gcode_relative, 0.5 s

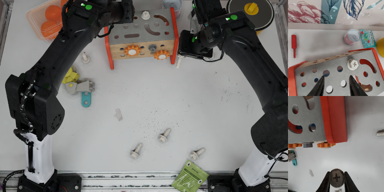R 407 -123 170, 23 31 -92, -2 -95 -33, 22. L 534 59 208, 60 -32 -73, -17 -95 28, 40. Camera 12 10 876, 33 -1 -94, 0 -100 1

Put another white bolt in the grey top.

T1 G91 G1 X16.1 Y31.2 Z25.6 A-2.6 B-11.3 C9.2 S0.0
T2 G91 G1 X-23.4 Y77.6 Z-20.6 A-4.0 B25.9 C30.4 S39.9
